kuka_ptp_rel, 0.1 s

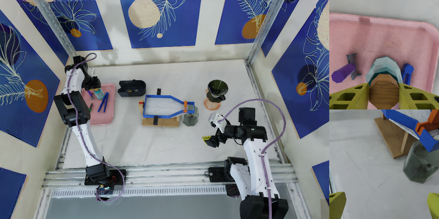R joints -8 42 37 -59 -51 -59, 168 -198 166, 37 73 -57, 89 -45 0, 85. L joints 14 130 116 -58 3 5, 507 420 94, 32 3 -95, 16 -99 2, 28. Camera -177 -33 935, 52 4 -86, -1 -100 -5

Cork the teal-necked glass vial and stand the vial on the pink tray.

R: GRIP(85.6)
L: PTP_REL {A1 0.03, A2 -0.07, A3 -0.15, A4 0.14, A5 0.07, A6 0.01}
L: GRIP(16.2)
